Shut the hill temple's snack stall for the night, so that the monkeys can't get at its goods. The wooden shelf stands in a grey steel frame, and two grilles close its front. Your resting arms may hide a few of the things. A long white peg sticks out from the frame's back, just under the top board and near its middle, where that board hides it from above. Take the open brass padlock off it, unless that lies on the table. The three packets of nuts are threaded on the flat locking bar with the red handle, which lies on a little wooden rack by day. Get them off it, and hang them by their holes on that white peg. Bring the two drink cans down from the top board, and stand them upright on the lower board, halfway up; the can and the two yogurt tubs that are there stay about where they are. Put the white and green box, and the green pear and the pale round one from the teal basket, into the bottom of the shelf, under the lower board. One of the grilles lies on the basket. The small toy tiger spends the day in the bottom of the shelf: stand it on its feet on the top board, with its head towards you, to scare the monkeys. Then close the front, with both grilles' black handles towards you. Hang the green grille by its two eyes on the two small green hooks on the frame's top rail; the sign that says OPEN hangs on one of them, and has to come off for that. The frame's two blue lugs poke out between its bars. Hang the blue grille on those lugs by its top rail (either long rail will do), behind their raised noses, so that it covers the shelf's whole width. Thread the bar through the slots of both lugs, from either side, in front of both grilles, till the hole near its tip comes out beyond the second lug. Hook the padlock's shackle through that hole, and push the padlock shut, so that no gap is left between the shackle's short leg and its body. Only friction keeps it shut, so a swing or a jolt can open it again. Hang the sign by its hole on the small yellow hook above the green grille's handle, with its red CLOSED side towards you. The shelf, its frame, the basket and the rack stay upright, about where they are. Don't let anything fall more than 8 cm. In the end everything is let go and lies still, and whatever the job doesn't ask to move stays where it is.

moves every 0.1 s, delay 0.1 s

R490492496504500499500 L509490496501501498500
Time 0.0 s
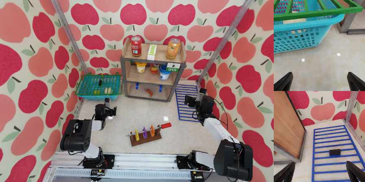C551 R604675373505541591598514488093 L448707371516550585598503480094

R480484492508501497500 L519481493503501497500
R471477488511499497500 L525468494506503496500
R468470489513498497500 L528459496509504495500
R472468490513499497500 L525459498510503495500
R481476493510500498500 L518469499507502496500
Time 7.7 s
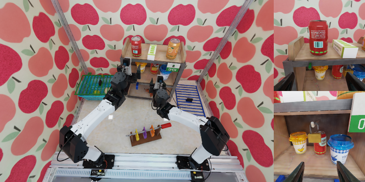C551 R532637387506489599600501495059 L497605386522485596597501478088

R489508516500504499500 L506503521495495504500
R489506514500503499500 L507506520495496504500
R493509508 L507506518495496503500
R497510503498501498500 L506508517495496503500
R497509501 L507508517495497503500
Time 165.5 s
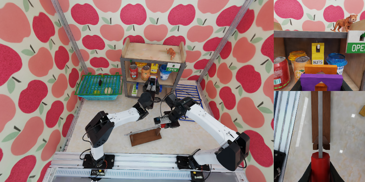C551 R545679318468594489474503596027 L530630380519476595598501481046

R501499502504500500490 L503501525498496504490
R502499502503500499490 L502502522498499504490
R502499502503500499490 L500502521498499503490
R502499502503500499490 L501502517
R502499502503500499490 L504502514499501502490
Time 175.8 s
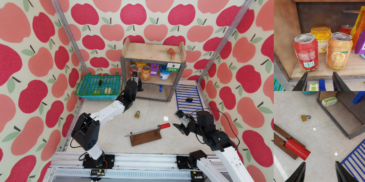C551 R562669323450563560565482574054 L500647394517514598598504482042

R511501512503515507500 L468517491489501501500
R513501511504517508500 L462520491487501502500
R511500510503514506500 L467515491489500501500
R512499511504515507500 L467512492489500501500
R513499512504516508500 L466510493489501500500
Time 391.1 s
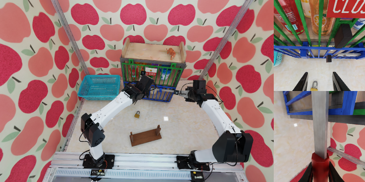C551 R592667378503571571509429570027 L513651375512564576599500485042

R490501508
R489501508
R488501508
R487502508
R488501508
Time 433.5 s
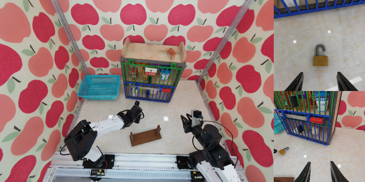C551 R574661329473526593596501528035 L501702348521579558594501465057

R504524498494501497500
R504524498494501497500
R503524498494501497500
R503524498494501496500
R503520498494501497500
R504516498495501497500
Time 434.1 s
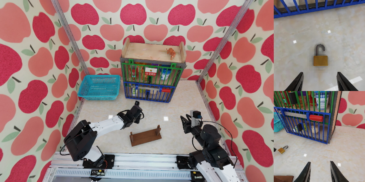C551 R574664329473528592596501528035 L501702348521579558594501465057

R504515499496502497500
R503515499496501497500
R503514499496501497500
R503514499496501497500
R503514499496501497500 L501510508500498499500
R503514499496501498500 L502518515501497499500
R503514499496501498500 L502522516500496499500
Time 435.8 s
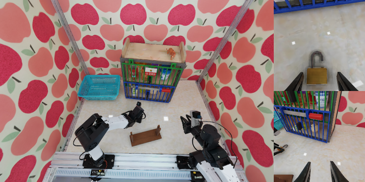C551 R575665329473529592596501527035 L505712353522577560594500466057

R503511499497501498500 L496516502
R503511499497501498500 L496513502
R502510499497501498500 L496511502
R502510499497501498500 L495512501498499502500
R502510499498501498500 L495512501497499502500
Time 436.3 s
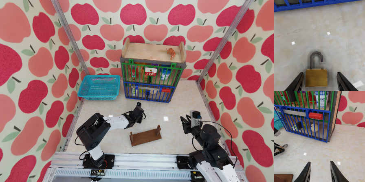C551 R575665329474529592596501527035 L505714353522577560594500466057

R502510499498501498500 L495512501497499502500
R502510499498501498500 L495512501497499502500
R502509499498501498500 L495512501498499502500
R502509499498501498500 L494512501498499502500
R502509499 L494512501498499503500
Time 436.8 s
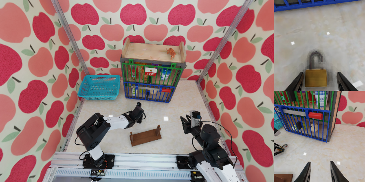C551 R575665329474529592596501527035 L505714353523577560594499465057

R502509499 L494512501497499503500
R502509499 L495511502498498503500
R502509499 L495511502498498502500
R502509499 L495511502497498502500
R502509499 L495511502497498502500
R502509499 L495511502498498502500
R501506500 L495511502498498502500
R501503500 L495511502498498503500
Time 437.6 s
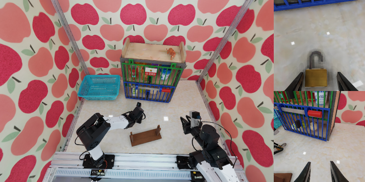C551 R575667329475531592596500526035 L505714353523577560594499465057

L495511502497498503500
L495511502497498503500
L495511502497498503500
L495511502498498502500
L495511502498498502500
L495508502498498502500
L496506502
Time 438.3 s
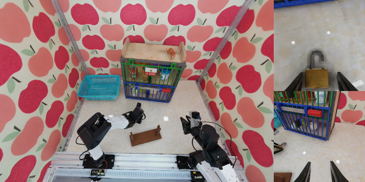C551 R575667329475531592596500526035 L505715353522578559594500465057

L496506502
L496506502
L496506502
L496506502
L497504502
L499502501
hold
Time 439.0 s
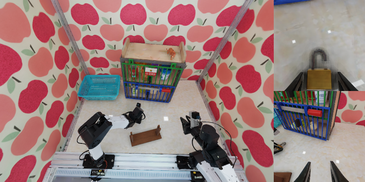C551 R575667329475531592596499527035 L504717353521579558594501466057

hold
L500499502
L500499502
hold
L501499502
L500499502
L501498502
L501498502
L501498502
L501498502
L501498502
L501498502
L501498502
L501498502
L500498501
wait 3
L500499501500500500460
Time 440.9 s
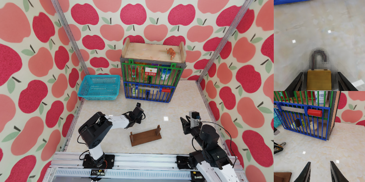C551 R575667329475531592596499527035 L504717354520579558594501466057

L500498501501500500460
R498490506501502501515 L504480503501501497462
R496479512503505502515 L508462505502501495462
R489476518503505503508 L510457506502501490462
R484469521504505504500 L513456507503501485490
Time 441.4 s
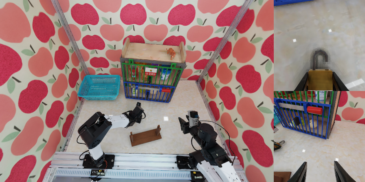C551 R574669330476535590596499526050 L504714354520579557594501467038

R479467525503506505500 L509469505502501480490
R475467529501507505500 L507482504499501478490
R483470522503506506500 L507487502500502482490
R481470521503507506500 L507485501500502481490
R477471520502506506500 L508480502500503479490
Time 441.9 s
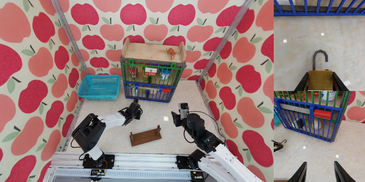C551 R564666339478542588597499525050 L504708357531576557594484469038

R471466522502505506500 L506477504501502478490
R467474524500505504500 L506474506501502478490
R467480523498506502500 L508473505501503477490
R466481522498505502500 L508472504501503477490
R466478522499506502500 L507471504501503477490
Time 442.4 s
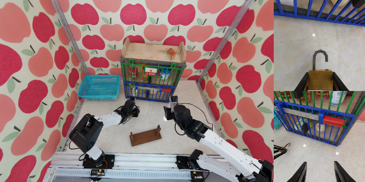C551 R550662347480547586597499524050 L503705360544571554590465473038

R467481522499506502500 L507469503501503477490
R466484521498506501500 L507468503502503477490
R478487514499506501500 L508472501503504482490
R478486514499506501500 L508471501503504482490
R475486516499506501500 L508469501503504480490
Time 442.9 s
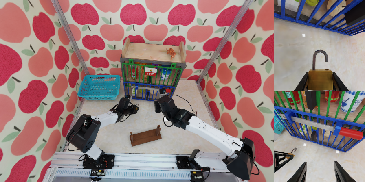C551 R536659355483551585598498521050 L502700362556564553581446478038

R467485520499505501500 L505467503502503478490
R464488521498505500500 L504467503502503477490
R465489520498505500500 L504467503501503476490
R472489516499505500500 L505471501502503478490
R473490515499505500500 L504469502502504476490
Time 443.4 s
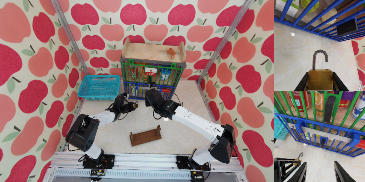C551 R521656364486553584598498518050 L500695366567553552569429484038

R472490516499505500500 L504466502501504474490
R479491513500504500500 L504471501502504479490
R480494511499504500500 L504472500501504478490
R480495511499504499500 L503473498500505476490
R475492514500504500500 L499472499499505473490
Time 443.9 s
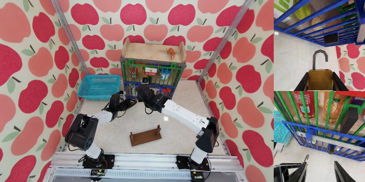C551 R511653370488554583599499516050 L498686369576537553550414488038

R475495513500504500500 L497469499499504472490
R481499511499504499500 L497467499500505473490
R485498511499504500500 L497466498500506473490
R490498509499503500500 L497463500502506476490
R493498506499503500500 L498463501503506479490
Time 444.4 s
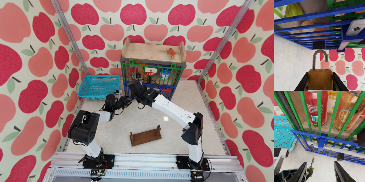C551 R501652376488554583599500514050 L494680373583517553522402497039

R496498503 L501468498505506485490
R498499502 L501473499504505487490
L500477500504505489490
L500480505504504491490
L500483508505504494490
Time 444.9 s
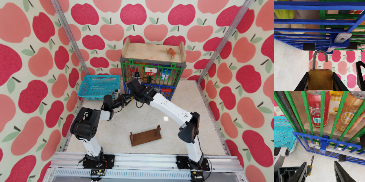C551 R499651377489555583599500513050 L492675376585504553504400502039

L502483507506504496490
L503487505506504498490
L503490502505503499490
L504493502505503499490
L503495503504503499490
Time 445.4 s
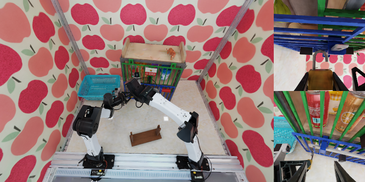C551 R499651377490555583599500512050 L492674379585502552501400503039

L503496503504503499490
L503493500505503500490
L503490498506503500490
L502489497506503500490
L502489497506503500490
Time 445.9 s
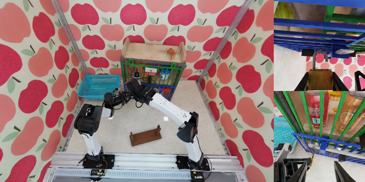C551 R499651377491555583599500511050 L492676381585503552501400505039

L503489497506503500490
L502489497506503500490
L502489497506503500490
L502490497506503500490
L502490497506503500490
L502490497506503500490
L502490497506503500490
L503490497506503500490
L502490497506503500490
L502491497505502500490
L501492498505502500490
L501493498505501500490
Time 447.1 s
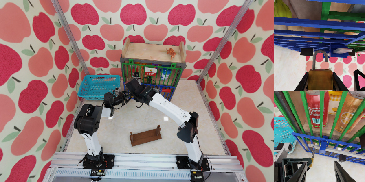C551 R499651377491555583599500511050 L493675381586502551501400504039

L501493498505501500490
L501493498504501500490
L501494498504501500490
L501494498504501500490
L501494498504501500490
L501494498504501500490
L501494498504501500490
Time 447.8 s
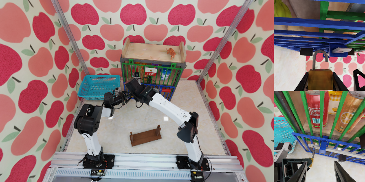C551 R499651377491555583599500511050 L493675381586502551500400503039

L501495498504501500490
L501496499
L500498499
hold
hold
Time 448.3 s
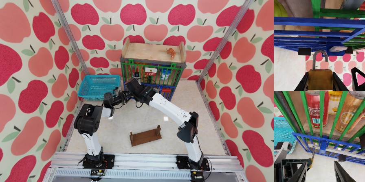C551 R499651377491555583599500511050 L493673380587500550500400500039

hold
hold
L500502503497500501490
L500504507494500501490
L500503510493500501490
L499503511492500501490
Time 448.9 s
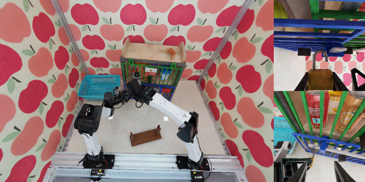C551 R499651377491555583599500511050 L493672382587501550501400501039

L499505511492500501490
L500507510491500501490
L500508507492500501490
L500508508493500501490
L500505509494500501490
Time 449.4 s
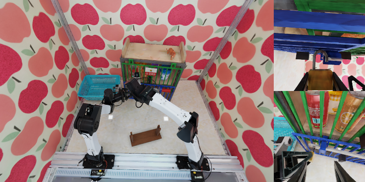C551 R499651377491555583599500511050 L493671385587503550501400504039

L500505508495500501490
L500505505496500500490
L500507502496500500490
L500507501496500500490
L500506501496500500490
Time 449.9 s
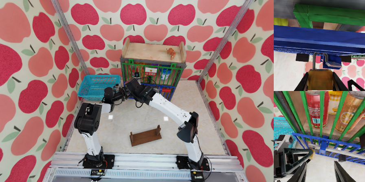C551 R499651377491555583599500511050 L493671387587504550501400506039

L500506501496500500490
L500506501496500500490
L500506501496500500490
L500506501496500500490
L500505501497500500490
L500503501
hold
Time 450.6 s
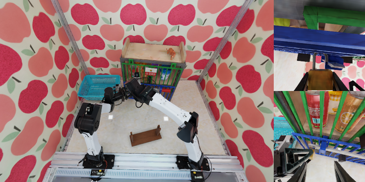C551 R499651377491555583599500511050 L493672387587506550502400508039

hold
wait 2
L500495500502500499490
L500490501505500499490
L500489501507500499490
L500487501508500499490
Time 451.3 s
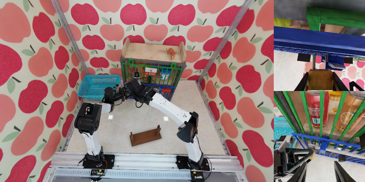C551 R499651377491555583599500511050 L493672388586505550502400508039

L500487500508500499490
L500488500508500499490
L500490500506500499490
L500493500504500499490
L500495500503500500490
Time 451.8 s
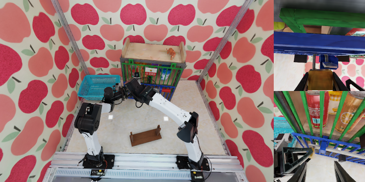C551 R499651377491555583599500511050 L493669388587502550501400503039

L500496500
L500496500
L500496500
L500496500
L500496500
L500496500
L500496500
L500497500
L500498500
hold
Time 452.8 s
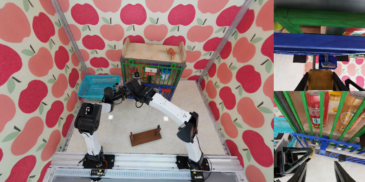C551 R499651377491555583599500511050 L493669388587501550501400501039

hold
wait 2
L501499498501501500490
L502500495500503500490
L502500495500503500490
L502501495
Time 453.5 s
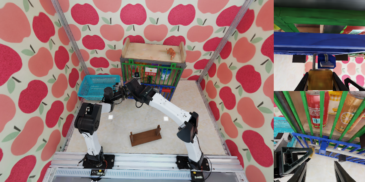C551 R499651377491555583599500511050 L493668387587501549501400500039

L502501496
L502501496500502500490
L502501496
L502501496499503500490
L502502496
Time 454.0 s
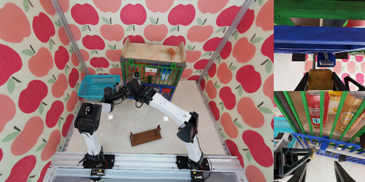C551 R499651377491555583599500511050 L493668386588500547501400499039

L502502496
L501502497
L501502498
L501502498
L501502499
L501502499
L501502499
L501502499
L501502499
L501502499
L500502499
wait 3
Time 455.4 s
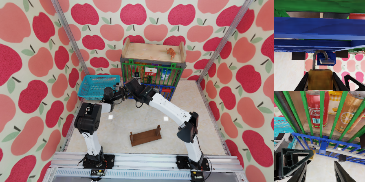C551 R499651377491555583599500511050 L494668386589500546501400499039

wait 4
L499501494500499500490
L497499488502499500490
L499501489506497502490
L502500491510496503490
L504501494513495504490
L502503497514493505490
L503503496516494505490
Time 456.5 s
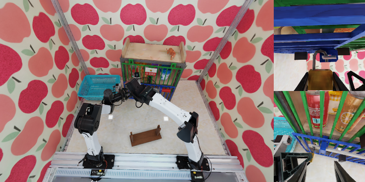C551 R499651377491555583599500511050 L493670384588499548503400492039

L503504496517494505490
L503504497518495506490
L503506497518495506490
L502506497518496506490
L502506497518496507490
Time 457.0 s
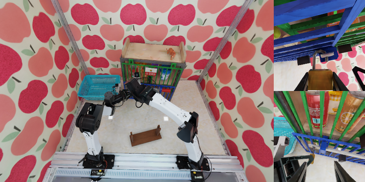C551 R499651377491555583599500511050 L494671383585494553511404472039

L502506497518497507490
L501506497517497507490
L500503499519498507490
L499500500520499508490
L498500501520499508490
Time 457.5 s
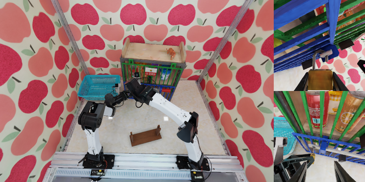C551 R499651377491555583599500511050 L494672384584490553519413454039

L499499501520500508490
L499500501519501508490
L500501500519501509490
L500501500519501509490
L500501500518501509490
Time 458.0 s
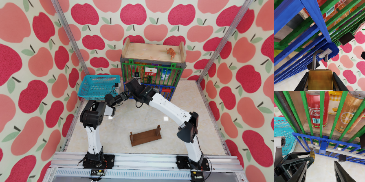C551 R499651377491555583599500511050 L493674384585488551525425439039

L499502500518501509490
L499502500518501509490
L499503501517502510490
L499504501517502510490
L499506502515502510490
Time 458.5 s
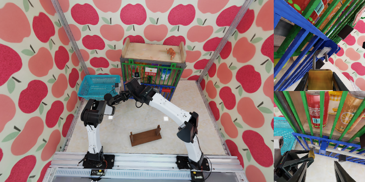C551 R499651377491555583599500511050 L493675385588487546531443424039

L499508502514502510490
L498507503513503511490
L498507503513503511490
L497504503512502509490
L497501503511502507490
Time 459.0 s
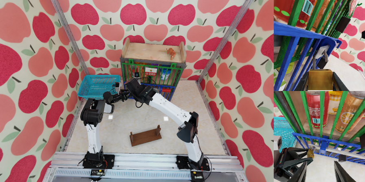C551 R499651377491555583599500511050 L492676385591489541533459415039

L498501503507501504490
L499502503504500503490
L500504502
L500504502
L500503502
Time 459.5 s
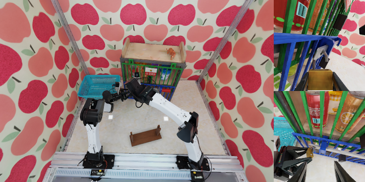C551 R499651377491555583599500511050 L491675386592490538533468411039

L500503502
L500502501
L500502501
L500502501
L500502501
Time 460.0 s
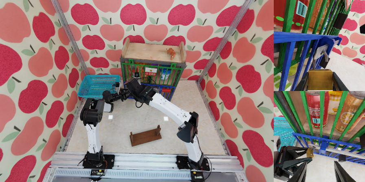C551 R499651377491555583599500511050 L491676386592491538534468411039

L500502501
L500502501
L500502501
L500502501
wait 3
L500503501499500500514
L500505500497500500505
R506497501501499501540 L500505500498500500520
R512494502503497502540 L500504500498500500513
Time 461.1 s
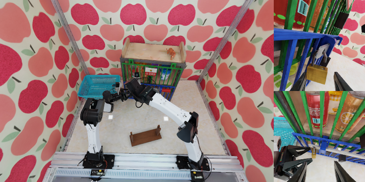C551 R499651378490555583599500511059 L491676386592491539534468412049

R521493499503496502525 L492502494497500499509
R527483495505496503505 L483499488496499498500
R534470493507496506500 L484501490491496496500
R538467490508495506500 L489500493488494495500
R541472488508494505500 L499493494487493494500
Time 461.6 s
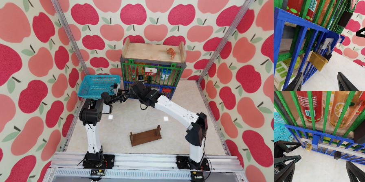C551 R507654375488555582599499515093 L487680386590492543537462415059

R542478487508494504500 L501488494487491493500
R536482489507494503500 L503488493488492493500
R535484488507494503500 L503490493487492493500
R536486487507493502500 L502493494486491493500
R540488484507493502500 L501494493485491493500
